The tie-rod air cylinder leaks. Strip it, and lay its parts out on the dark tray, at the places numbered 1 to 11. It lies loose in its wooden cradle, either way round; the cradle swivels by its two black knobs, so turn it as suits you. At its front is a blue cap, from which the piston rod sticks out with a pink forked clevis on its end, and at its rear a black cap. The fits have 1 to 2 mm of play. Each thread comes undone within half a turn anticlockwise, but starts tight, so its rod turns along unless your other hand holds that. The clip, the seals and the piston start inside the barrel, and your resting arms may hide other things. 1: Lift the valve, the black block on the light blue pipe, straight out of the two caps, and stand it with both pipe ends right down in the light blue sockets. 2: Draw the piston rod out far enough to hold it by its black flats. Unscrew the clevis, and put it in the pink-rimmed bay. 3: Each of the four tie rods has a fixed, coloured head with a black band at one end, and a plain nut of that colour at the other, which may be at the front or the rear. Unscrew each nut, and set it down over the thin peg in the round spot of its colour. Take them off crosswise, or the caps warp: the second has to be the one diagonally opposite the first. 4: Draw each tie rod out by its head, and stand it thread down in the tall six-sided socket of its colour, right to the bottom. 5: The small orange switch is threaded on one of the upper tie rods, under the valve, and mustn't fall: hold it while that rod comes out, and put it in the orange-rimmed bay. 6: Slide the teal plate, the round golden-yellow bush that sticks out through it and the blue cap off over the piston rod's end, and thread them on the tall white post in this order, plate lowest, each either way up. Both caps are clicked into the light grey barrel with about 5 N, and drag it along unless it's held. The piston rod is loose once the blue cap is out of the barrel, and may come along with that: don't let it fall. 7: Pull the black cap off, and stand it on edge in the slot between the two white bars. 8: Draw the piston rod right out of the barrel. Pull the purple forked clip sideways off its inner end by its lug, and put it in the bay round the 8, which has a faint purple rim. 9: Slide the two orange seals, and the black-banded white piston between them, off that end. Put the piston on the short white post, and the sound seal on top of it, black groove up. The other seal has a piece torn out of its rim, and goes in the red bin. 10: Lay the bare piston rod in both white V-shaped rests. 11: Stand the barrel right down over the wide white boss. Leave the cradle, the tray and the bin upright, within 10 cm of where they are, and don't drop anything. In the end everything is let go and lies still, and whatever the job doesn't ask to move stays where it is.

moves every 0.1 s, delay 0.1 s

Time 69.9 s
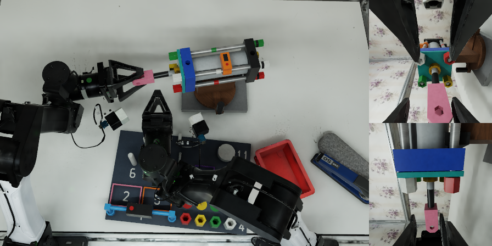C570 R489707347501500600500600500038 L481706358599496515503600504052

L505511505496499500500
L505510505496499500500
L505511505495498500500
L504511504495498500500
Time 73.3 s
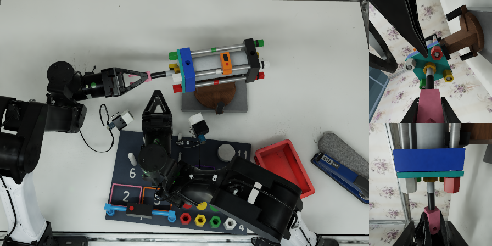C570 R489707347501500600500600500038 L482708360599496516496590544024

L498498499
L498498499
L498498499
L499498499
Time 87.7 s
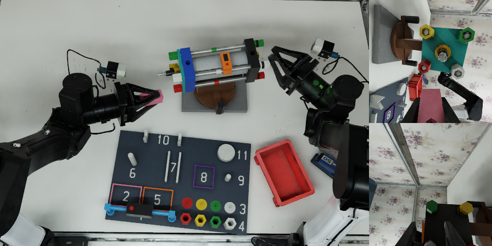C570 R557699371431496572501600506035 L488710347593522531518403514024

R495503500500497501500 L506530467490494526490
R496503500 L508526462490496527490
R497501500 L502526465490497528490
L498524468490497529490
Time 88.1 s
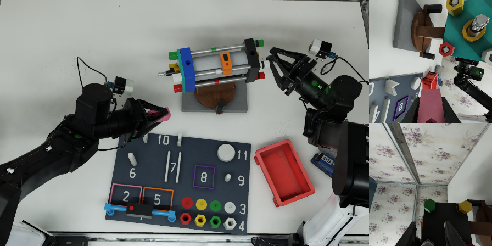C570 R556700371429496570500600506035 L493716337584545531540411521024

L494517471491499529490
L491513470491500529490
L485511469491501529490
L480510467490502530490
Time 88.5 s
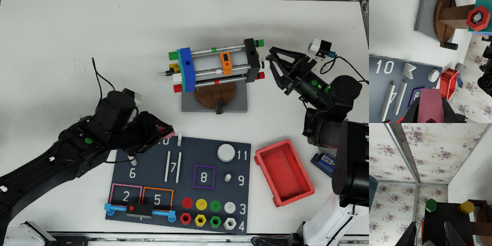C570 R555699371429495570499600506035 L494720327569567527562426525024

L474510465490504530490
L470509464490505529490
L465510462490506529490
L461510461490506529490
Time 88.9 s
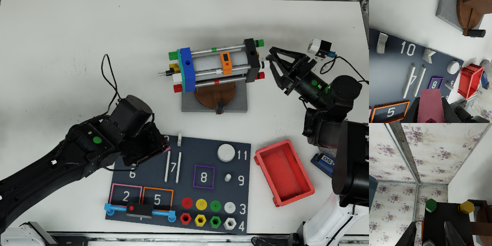C570 R555699371428495570499600506035 L490721319550585519581447525024

L458511461490507529490
L455513461490507528490
L463510470492505521490
L464512472493504519490
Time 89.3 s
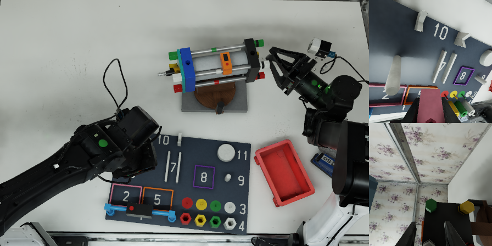C570 R555699371428495570499600506035 L481725309528596509593471521024

L466513475494504517490
L467515475494504516490
L468516476494503515490
L472515479495502513490
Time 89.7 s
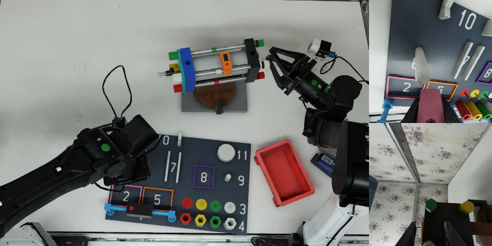C570 R555699371428495570499600506035 L474728304515599505597484518024

L476512483496502511490
L478511485496501510490
L480510486496501509490
L481510487496501508490
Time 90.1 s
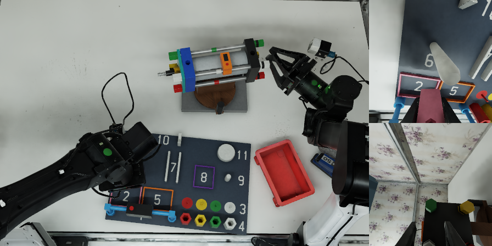C570 R555699371428495570499600506035 L470731301508600503598492515024

L481510486496501508490
L481510486496500508490
L482509487496500508490
L484507489496500507490
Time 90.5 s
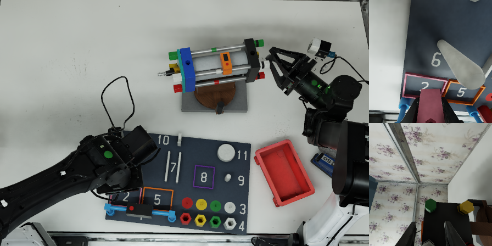C570 R555700371428495570499600506035 L468733300505600502599495514024

L486505490497499506490
L487505490496499506490
L487505490496499505490
L487505490496499505490
L487505490496499505490
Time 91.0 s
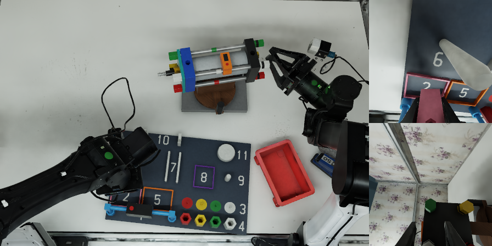C570 R555700371428495570499600506035 L467733299503600502599496513024

L488503492497499505490
L492501495498499503490
L496500498
L498500499
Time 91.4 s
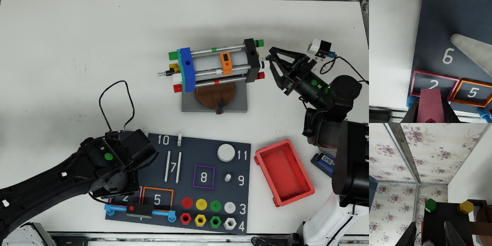C570 R555700371428495570499600506035 L465734297499600500599501513024

hold
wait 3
L502505500
L503510499500499499490
L504514500501498498490
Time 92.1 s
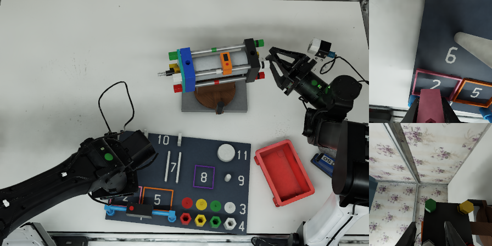C570 R555700371428495570499600506035 L464735297498600499599502514024

L505514501501498497490
L507513502501499497490
L508508503
L508505503
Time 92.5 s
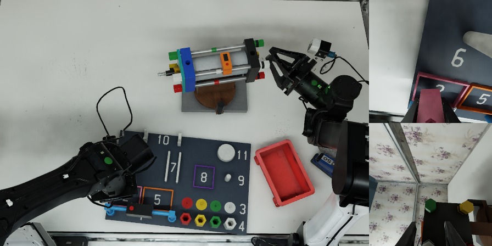C570 R555700371428495570499600506035 L463738296499600499599501515024

L507507502
L505510501
L504510500
L504510500
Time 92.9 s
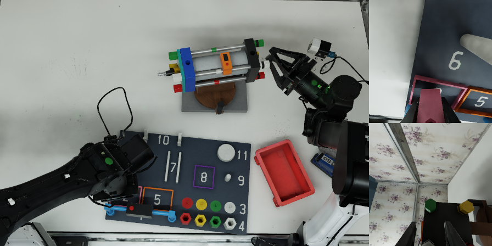C570 R555700371428495570499600506035 L464740297500600500599500515024

L506510501
L506509501
L505507500
L505505500
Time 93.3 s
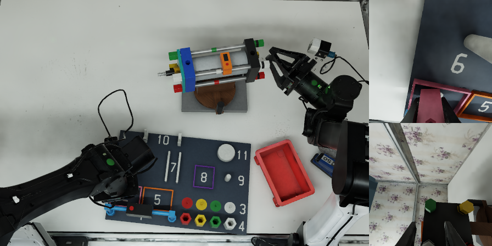C570 R555700371428495570499600506035 L464742296500600500599500515024

L505504500
L504504500
L504504500
L503503500
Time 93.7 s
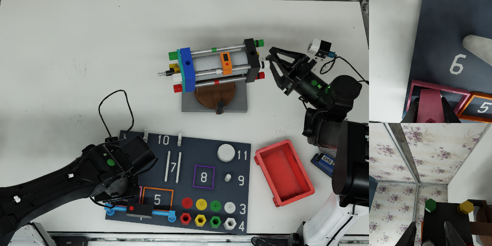C570 R555700371428495570499600506035 L464742297500600500599500515024

L503502500
L502501499
L502501500
R502500501496498500500 L502501500500500500518
R503500501491497499500 L502501500500500500518
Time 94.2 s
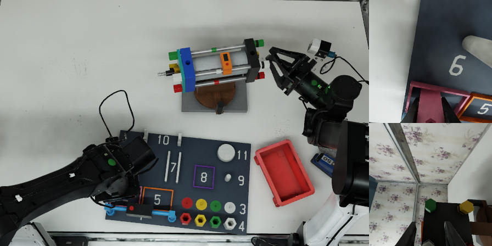C570 R555700371428496570499600506035 L464742297500600500599500515024

R504498502485495499500 L501492500500500500516
R504494501481493498500 L499482501
R505488501479492498500 L499473501
R505490499477491498500 L500466502
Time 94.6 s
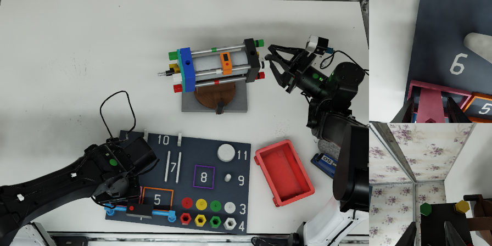C570 R555700374425505566500600492035 L464742296499600499599501515040

R505496497474491499500 L500469502501504498500
R505500494471490500500 L498475500500509498500
R505500491470490500500 L497479501500514498500
R505501490469489500500 L497479505502517497500
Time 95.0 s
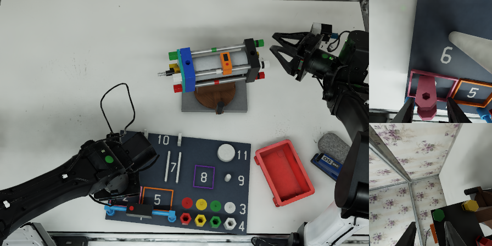C570 R557694377420519558504596474035 L465735297501600500599499511040

R502510488467489501500 L499475512506520495500
R498515484465489502500 L499473516508523494500
R494517480466490502500 L500472520511525493500
R493513480470491502500 L501472522513526493500
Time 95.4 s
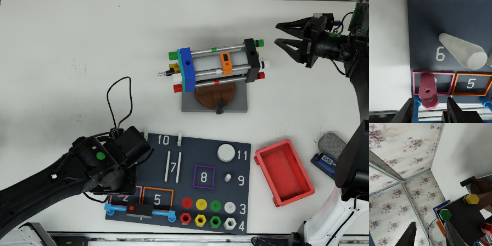C570 R559693381416533544510588453035 L465731299505600502600495494040

R494509480478494502500 L502472524515526493500
R495506481484496502500 L505472527517526492500
R496505483489498502500 L507472531520525491500
R497502489493499502500 L508472533522525491500
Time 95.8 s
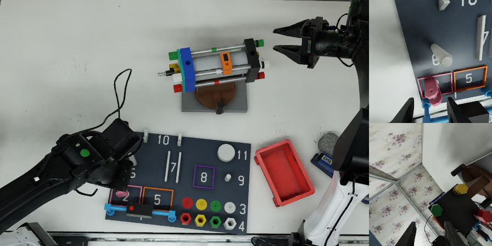C570 R558695378414539533512578439035 L464726304512599510596491472040

R498501493495499501500 L509472534523524490500
R499501495496500501500 L508474534524523491500
R499500496497500501500 L508477533524522491500
R499500498 L509478531525522491500
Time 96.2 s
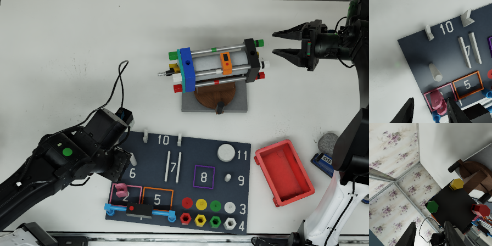C570 R557695376413539531511576436035 L465720313524594524587490452040

L510478532526521491500
L512476533528521490500
L513475533529520490500
L514473534529520490500
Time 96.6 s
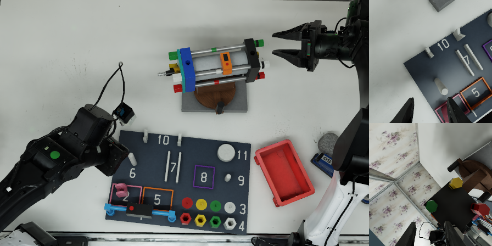C570 R557695376413539530511575435035 L466718320535587536577495436040

L515471534530520489505
L515470534531519489505
L515470532532519489500
L516468532533519489500
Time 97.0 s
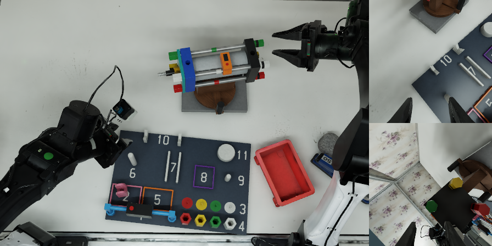C570 R557695376413539530511575435035 L468717327548575545566503425044

L516466532535519490500
L516465532535519490500
L515468531535518491500
L514468530535518491500
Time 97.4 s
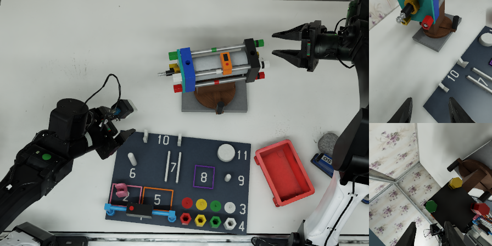C570 R557696376413539530511575434035 L471714334561560552555516418044

L514467529536518492500
L514465528536518492500
L513464526537518493500
L512464524538518493500
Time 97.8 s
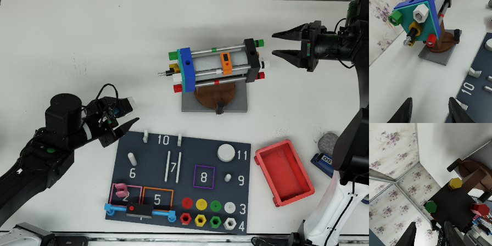C570 R557696376413539530511575435035 L473713342572543554545531416044

L511465522538517494500
L511466521538517495500
L510465519538516496500
L509463520539516497500
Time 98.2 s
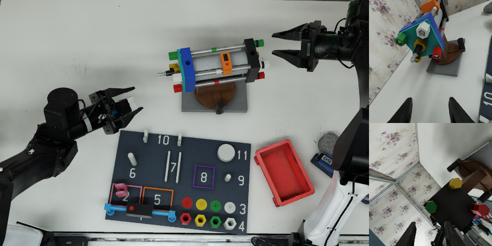C570 R557696376413539530511575435035 L476712348581527552535548420044

L508460521541515497500
L507460521541515498500
L506463518540515499500
L506466516540514501500
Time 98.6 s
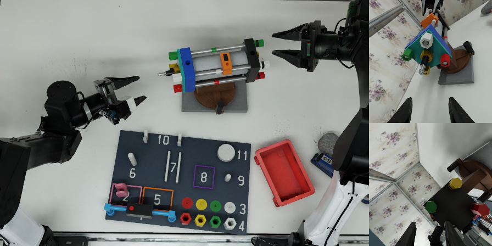C570 R557696376413539530511575435035 L479710355588512546527567431044

L505469515539513502500
L505473513538513503500
L504476512537512504500
L503479512536511505500
